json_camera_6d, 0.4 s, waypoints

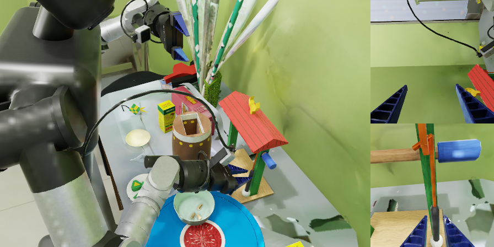R 190 157 904, 91 -1 42, 33 66 -68, 26. L 2 -211 819, 36 62 -69, 0 74 67, 75. Camera 851, 0 -75 -67
{"right": {"position": [0.190, 0.157, 0.904], "rotation": [0.270, -0.755, -0.597, 0.327, 0.655, -0.681], "gripper": 0.026}, "left": {"position": [0.002, -0.211, 0.819], "rotation": [-0.932, 0.243, -0.271, -0.001, 0.742, 0.670], "gripper": 0.075}}

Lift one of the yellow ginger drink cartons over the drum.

{"right": {"position": [0.154, 0.148, 0.881], "rotation": [0.272, -0.755, -0.596, 0.328, 0.655, -0.681], "gripper": 0.026}, "left": {"position": [0.002, -0.211, 0.819], "rotation": [-0.931, 0.244, -0.271, 0.000, 0.742, 0.670], "gripper": 0.075}}
